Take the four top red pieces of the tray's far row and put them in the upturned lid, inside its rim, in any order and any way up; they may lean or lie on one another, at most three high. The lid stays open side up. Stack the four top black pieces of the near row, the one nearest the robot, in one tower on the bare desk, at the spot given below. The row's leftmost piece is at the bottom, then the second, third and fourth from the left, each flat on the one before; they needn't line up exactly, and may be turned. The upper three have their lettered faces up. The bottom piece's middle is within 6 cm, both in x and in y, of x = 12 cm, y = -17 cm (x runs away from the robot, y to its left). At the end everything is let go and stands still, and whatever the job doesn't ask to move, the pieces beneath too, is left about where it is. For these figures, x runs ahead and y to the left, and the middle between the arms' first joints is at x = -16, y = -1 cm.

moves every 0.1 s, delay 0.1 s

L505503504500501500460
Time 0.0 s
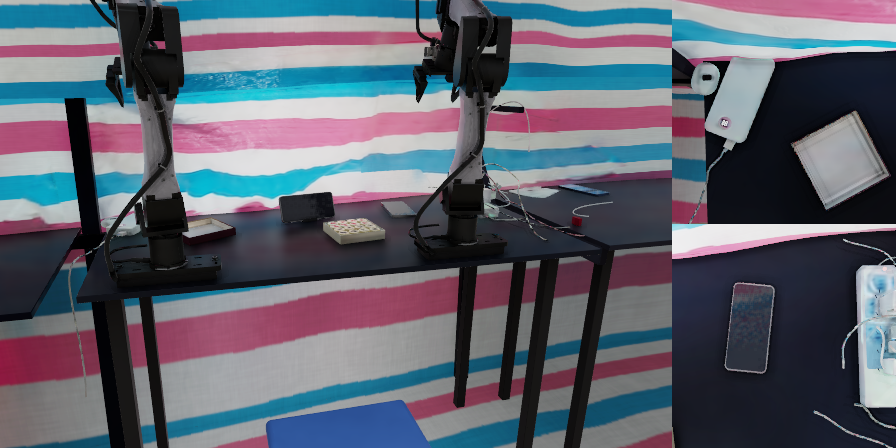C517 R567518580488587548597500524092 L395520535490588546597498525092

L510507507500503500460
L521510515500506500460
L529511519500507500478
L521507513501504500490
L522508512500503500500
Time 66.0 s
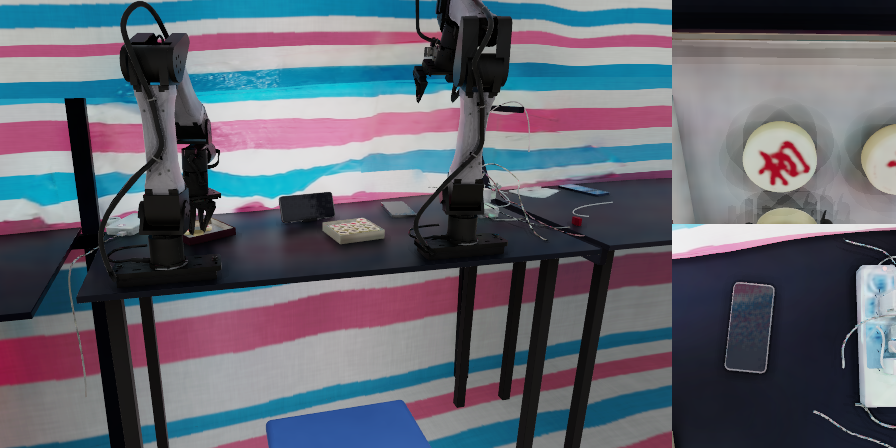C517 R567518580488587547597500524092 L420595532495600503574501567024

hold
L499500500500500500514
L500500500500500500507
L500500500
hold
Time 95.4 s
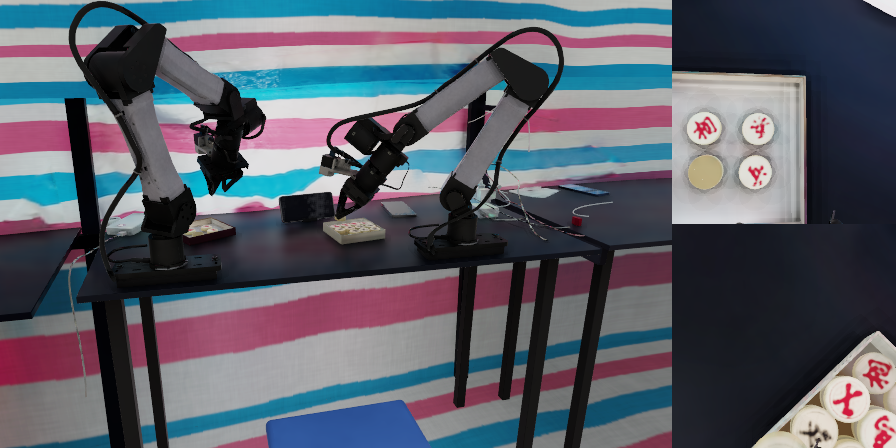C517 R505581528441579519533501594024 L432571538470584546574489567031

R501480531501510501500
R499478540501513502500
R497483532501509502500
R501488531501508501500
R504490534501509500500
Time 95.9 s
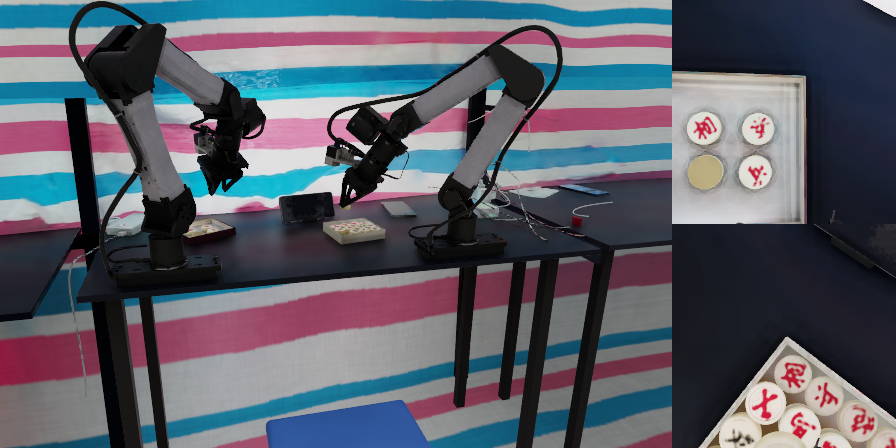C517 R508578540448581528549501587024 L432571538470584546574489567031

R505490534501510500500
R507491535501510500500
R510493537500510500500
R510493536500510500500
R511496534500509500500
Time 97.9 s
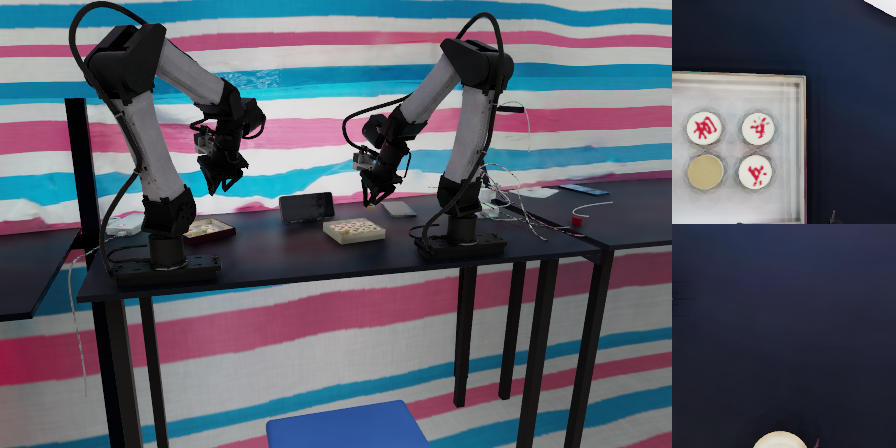C517 R525586571471588538581501559025 L432571538470584546574489567031

R500505499
R501504499
R500502499
hold
hold
hold
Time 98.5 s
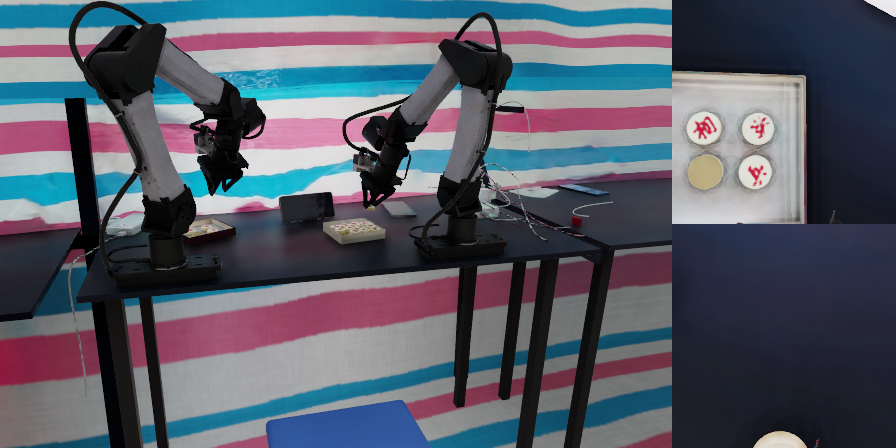C517 R525587572471588538581501559025 L432571538470584546574489567031

hold
hold
hold
hold
hold
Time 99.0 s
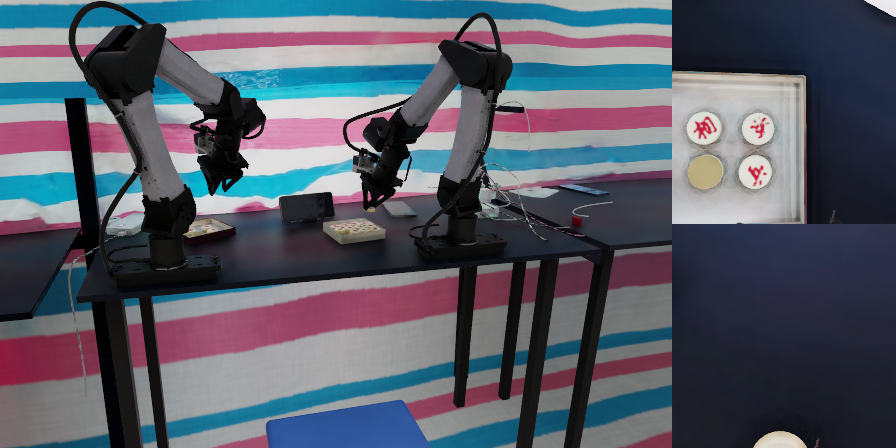C517 R525588571470587538580501561025 L432571538470584546574489567031

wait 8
R499503505
R499507508502501500500
R500509506
R502515502
R503516502498501498500
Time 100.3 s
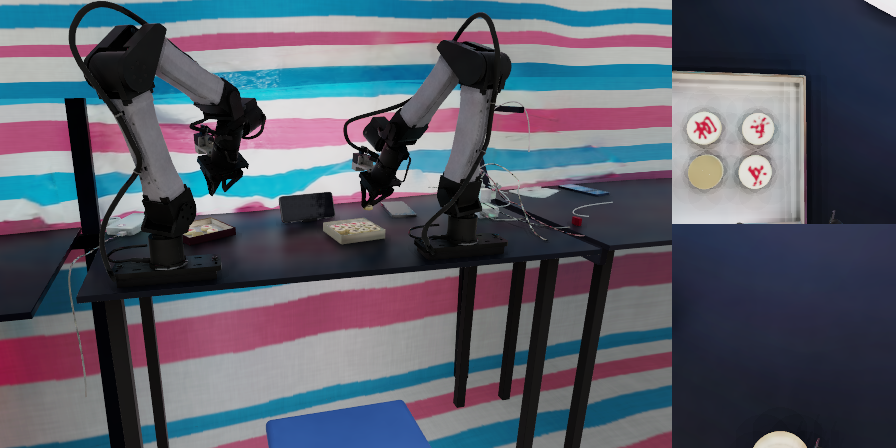C517 R524588574468585542580501560025 L432571538470584546574489567031

R502515503
R503516501497501497500
R502516500497501497500
R502514499497500497500
R503512498497500497500
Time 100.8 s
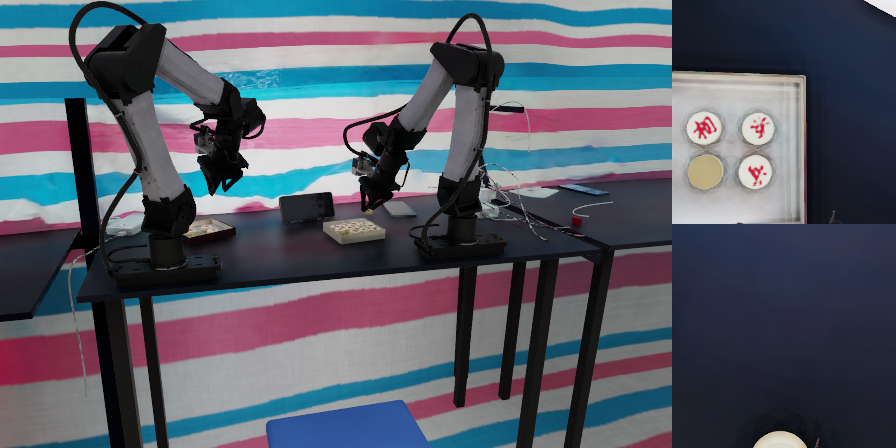C517 R524591575468585542580501559025 L432571538470584546574489567031

R503511497497500497500
R503510497497500497500
R503509498497500498500
R503509498498500498500
R502509498498500498500
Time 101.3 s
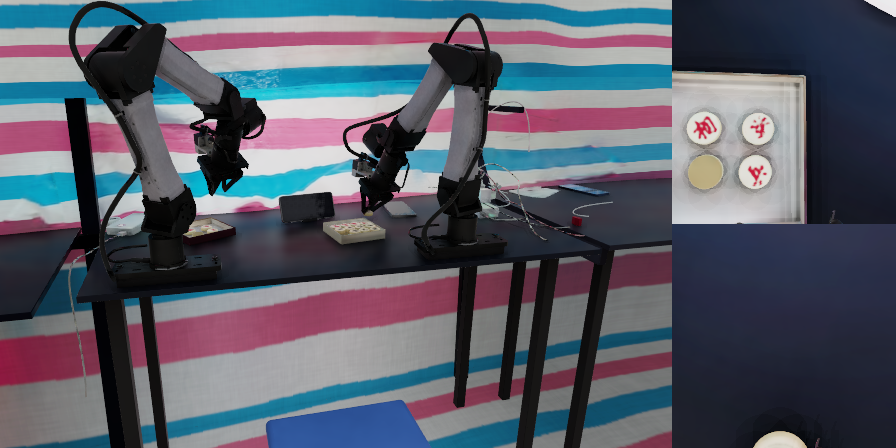C517 R524592575469586541581501559025 L432571538470584546574489567031

R502509497497500498500
R502506498
R501503499
hold
hold
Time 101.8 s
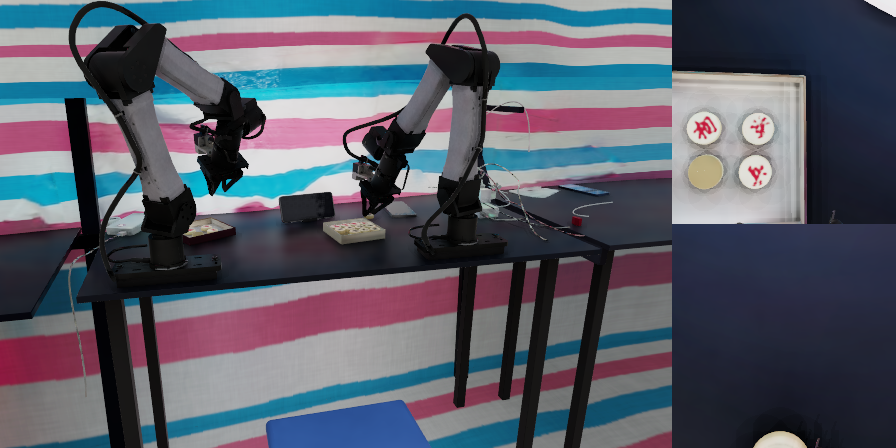C517 R525594575470587540581501559025 L432571538470584546574489567031

hold
hold
R499499500500500500514
R499499501500500500509
hold
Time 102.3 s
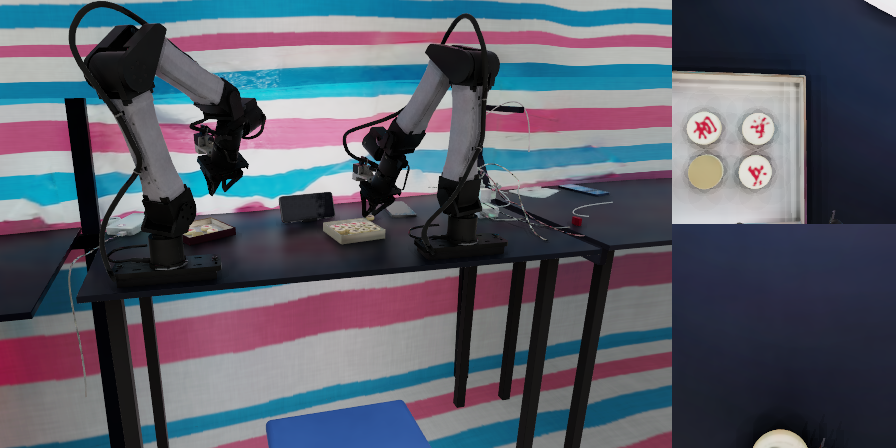C517 R525594574471587539581501559032 L432571538470584546574489567031

R499499501
R499498501
R499498501
R499498501
R497491504503500502500
R496484506505500503500
R494474508508500505500
R492464510511500507500
R491459504509499506500
R491460496506497504500
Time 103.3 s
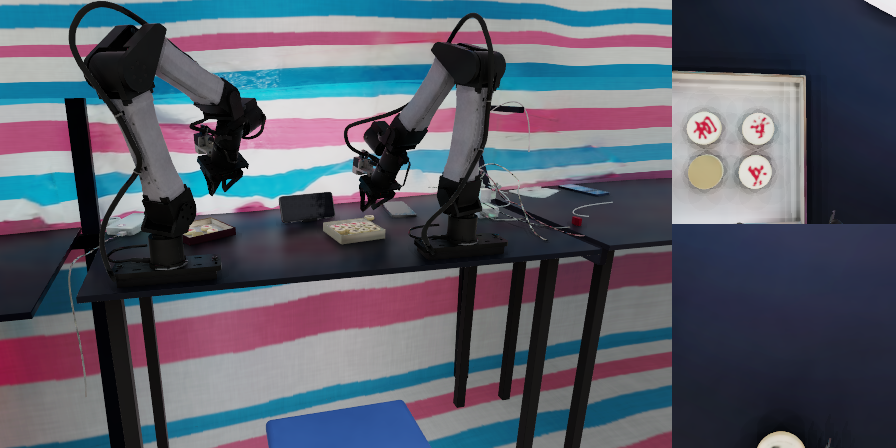C517 R525589575468585543581501559034 L432571538470584546574489567031

R486462487504494503500
R478463479504491503500
R479470479504491503500
R481475476503491502500
R482478471502490502500
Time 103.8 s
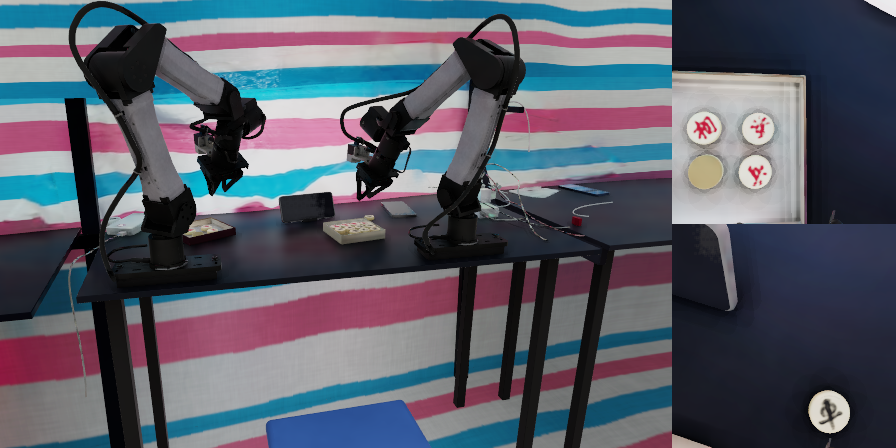C517 R521580566464585538574501568034 L432571538470584546574489567031

R483480473502491502500
R485481472503491503500
R488485468502490502500
R490487471502491502500
R494493468501491501500
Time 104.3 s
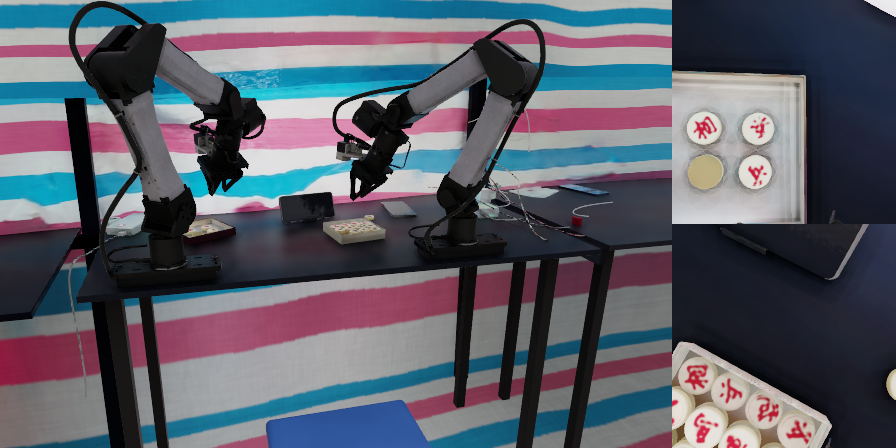C517 R516576552458586530560501580034 L432571538470584546574489567031

R498498466501490500500
R501501467500491499500
R505507471500493498500
R506509476500494498500
R507510480500496498500
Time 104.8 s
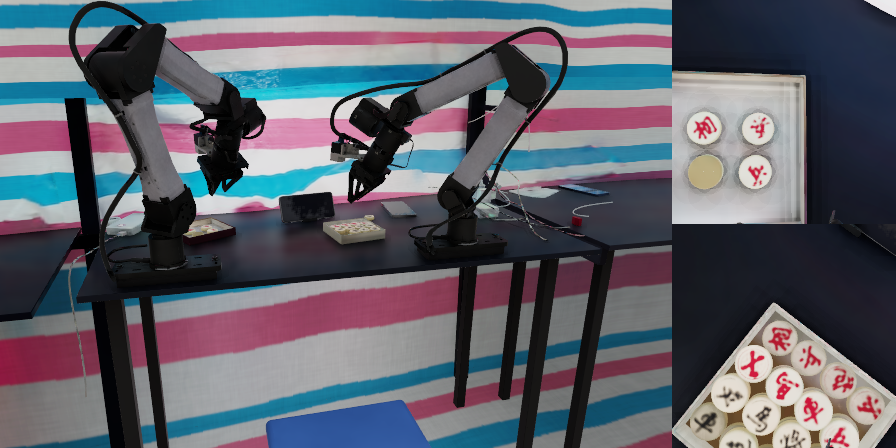C517 R514575538455586522546501589034 L432571538470584546574489567031

R506508484501497499500
R506507489
R506508493501500499500
R506509495
R505510495501500499500
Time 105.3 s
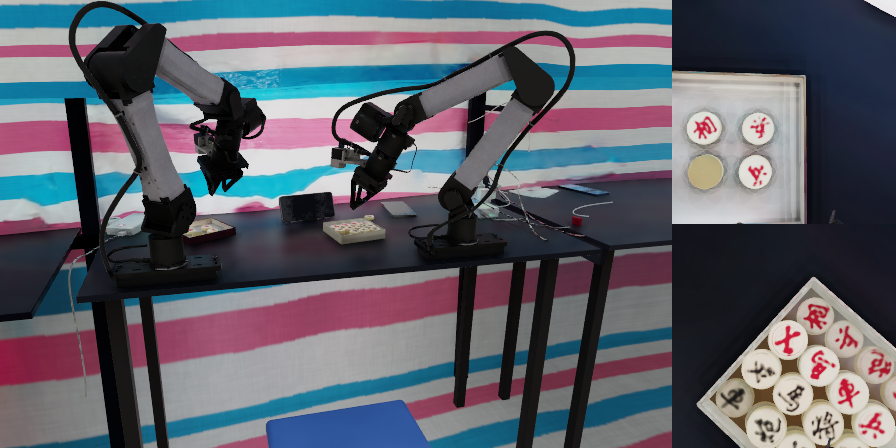C517 R515577533455587519541501591034 L432571538470584546574489567031

R504510495
R503507497
R503507499
R502506500
R502505500
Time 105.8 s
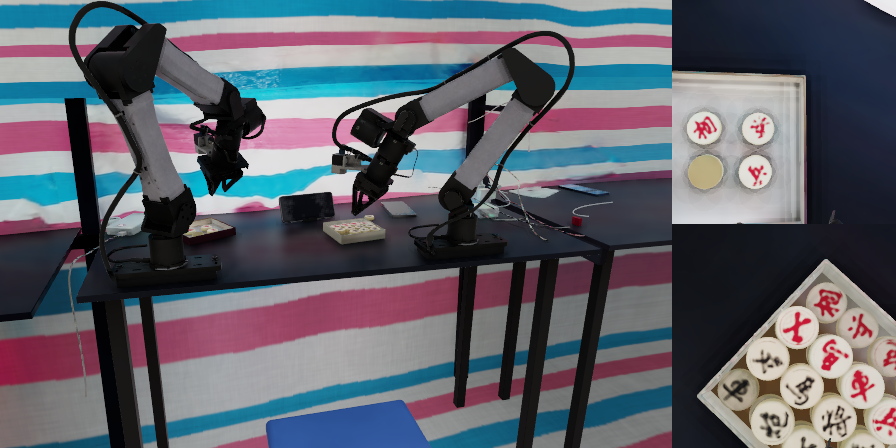C517 R515580531455588518539501592034 L432571538470584546574489567031

R503505500
R503504500
R503503500
R502503500
R502502500
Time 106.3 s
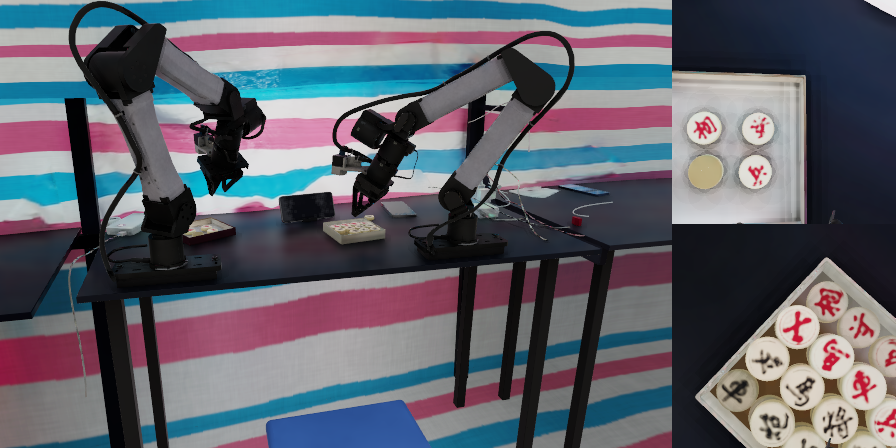C517 R515581531455587518539501592034 L432571538470584546574489567031

R502502501
hold
hold
hold
hold
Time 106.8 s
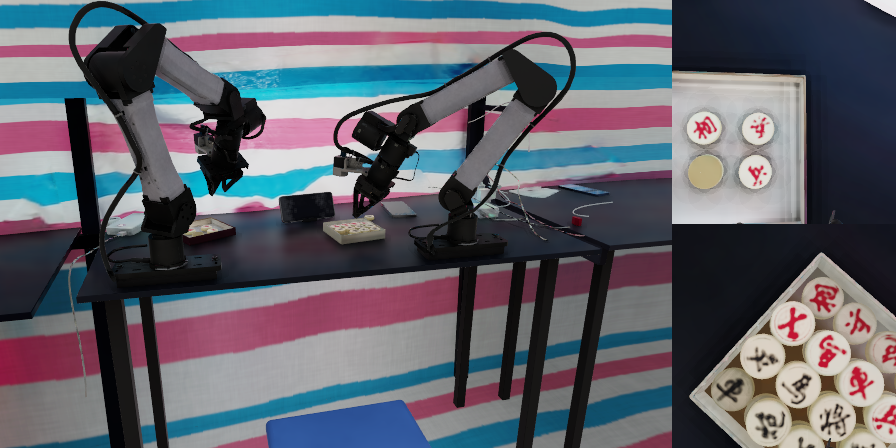C517 R516581531455587520541500591034 L432571538470584546574489567031

hold
R495505499500498502500
R490510499501498504500
R491516498500497503500
R495519497
R499516496499498498500
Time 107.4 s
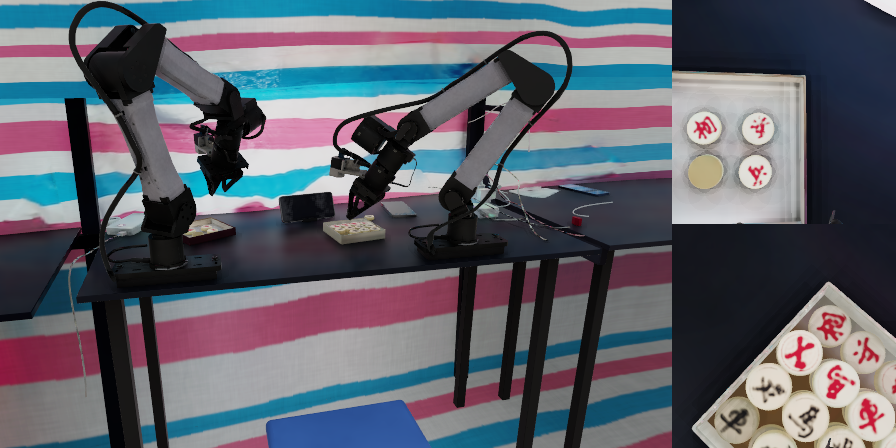C517 R512583532449583522540501592034 L432571538470584546574489567031

R500513496499498498500
R500512497499498497500
R501512497498499497500
R503512497498499496500
R504511497498499495500
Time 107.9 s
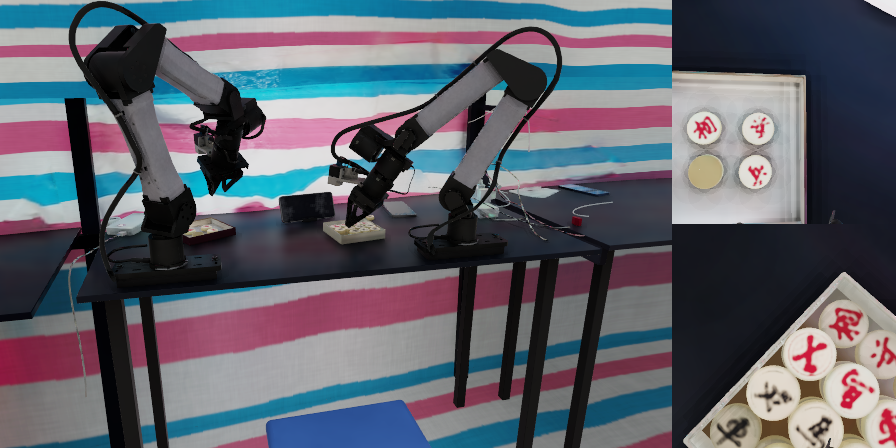C517 R512587531450584521539501592034 L432571538470584546574489567031

R503510497498499495500
R503509498498499496500
R502507498498499497500
R502506498499499497500
R501505499
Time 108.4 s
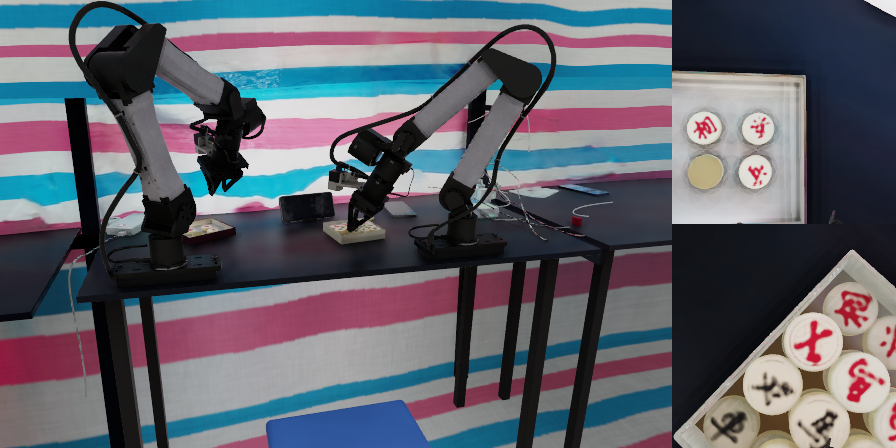C517 R513590531453586519539500592034 L432571538470584546574489567031

R501504499
R501503499
R501503499
R500502499
hold
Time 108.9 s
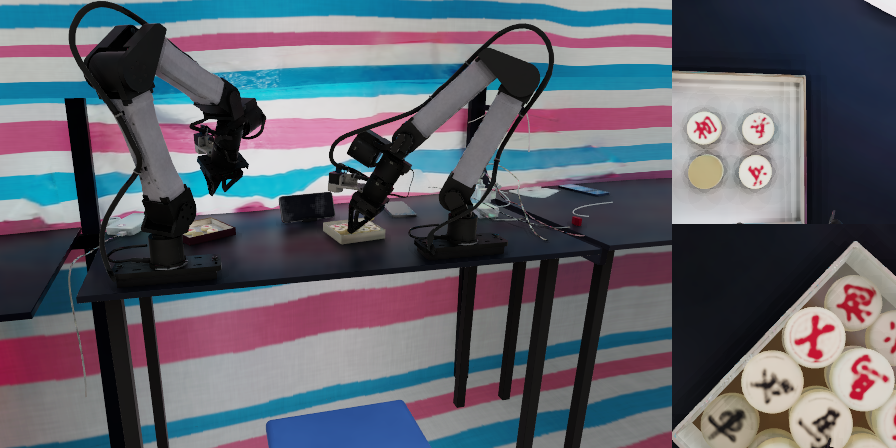C517 R513591531454587519539500592034 L432571538470584546574489567031

hold
hold
R499499500499499500485
R499499500499499500485
R499499500500500500493
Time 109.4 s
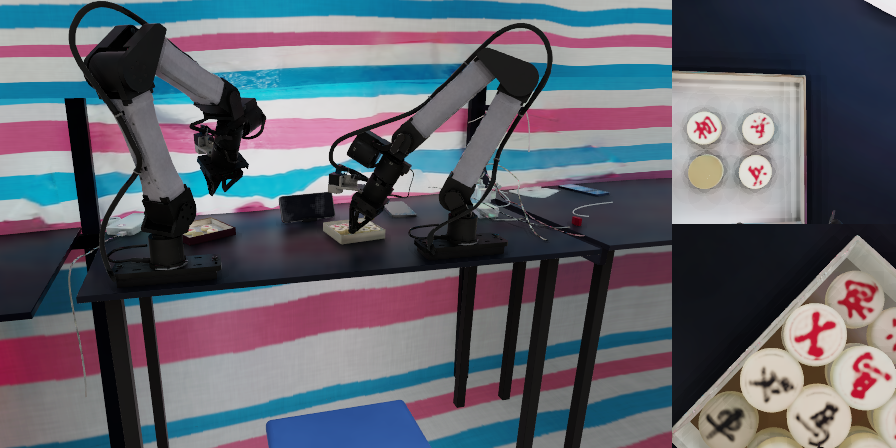C517 R513591531455587519538500592025 L432571538470584546574489567031

R499499500500500501495
R499499501500500501495
R499499500500500501495
R497492501501500504505
R494485502503500507500
R491475503504500511500
R490468504505501514500
R490466504505501515500
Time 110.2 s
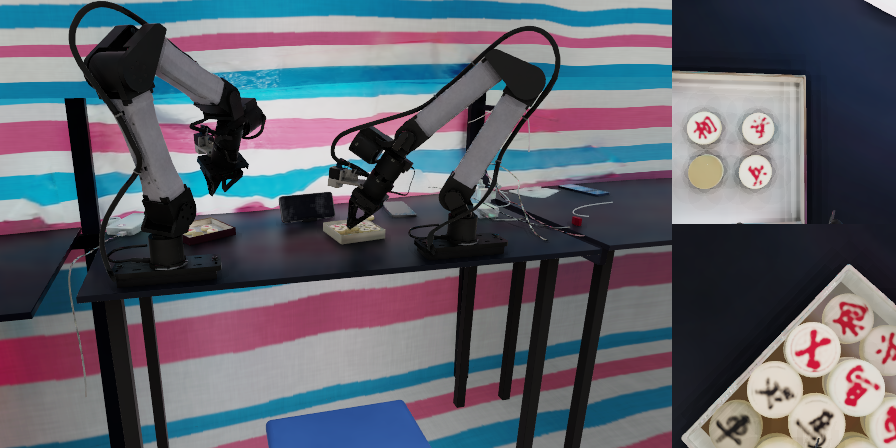C517 R512587531449583521538501592025 L432571538470584546574489567031

R492466504505501515500
R496473511503504509500
R499479518501507503500
R502484531499511498500
R501484540499514498500
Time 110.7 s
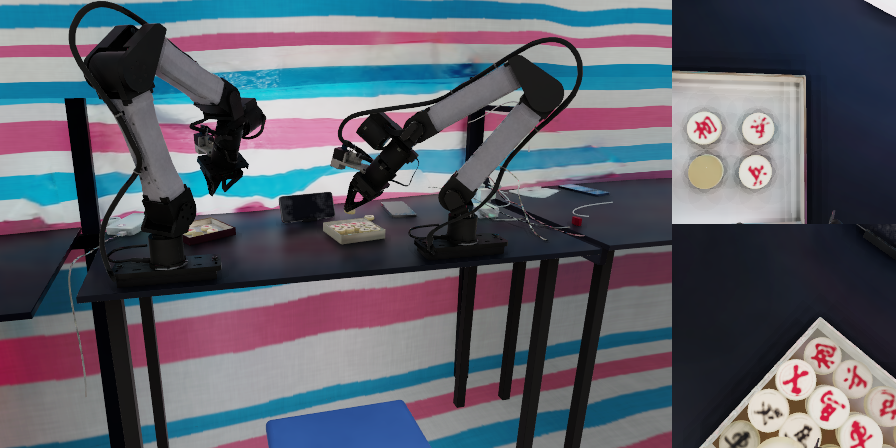C517 R510578535442577526542501591025 L432571538470584546574489567031

R500488530500510499500
R503492529499509498500
R507494534499511497500
R505494529499510498500
R507495530499510499500
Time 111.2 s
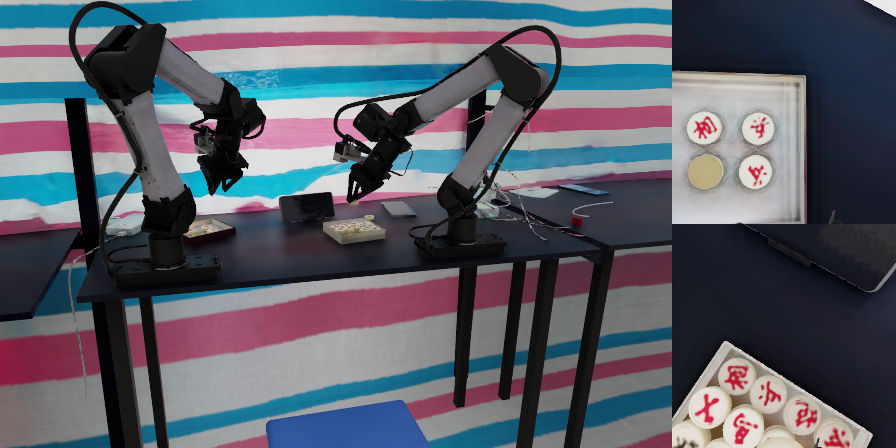C517 R513577548452581533558501582025 L432571538470584546574489567031

R510497534498511498500
R509496530499510498500
R510498529499509498500
R513499531498510498500
R513500530498510498500
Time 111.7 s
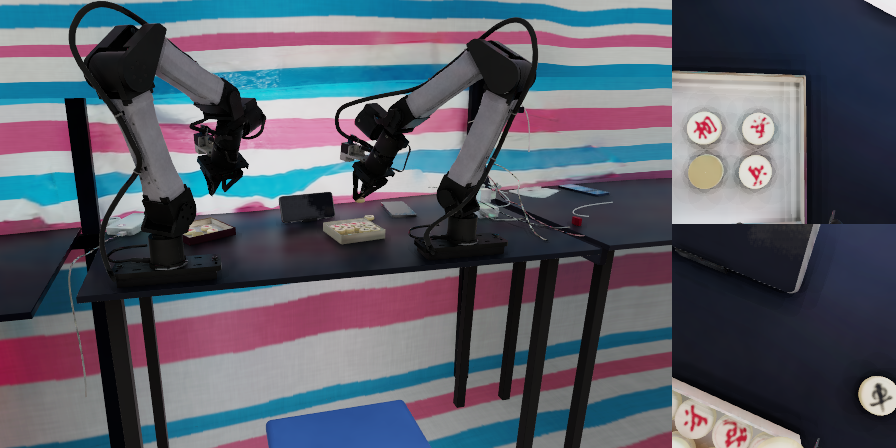C517 R518578560462585537569500572025 L432571538470584546574489567031

R511501525499508499500
R509502521499506500500
R508502519500506500500
R504500518501505501500
R501497514501503501500
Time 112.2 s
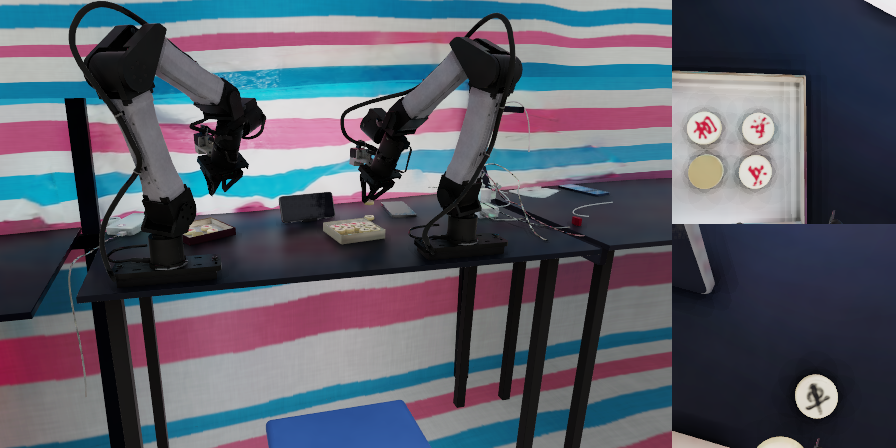C517 R524582568470588537577500564025 L432571538470584546574489567031

R500497512502502502500
R499499510
R500501509501501501500
R502506505500502500500
R502505504
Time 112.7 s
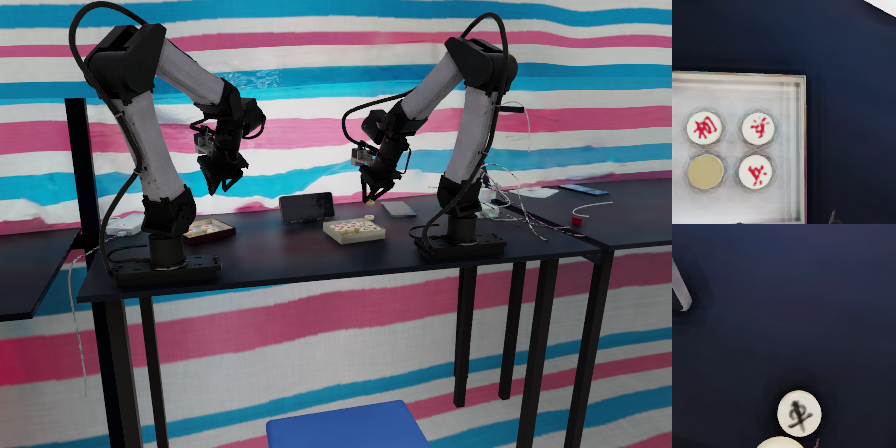C517 R525583571470587538579500562025 L432571538470584546574489567031

R501504504
R503506502
R503506500
R504506499
R504505499
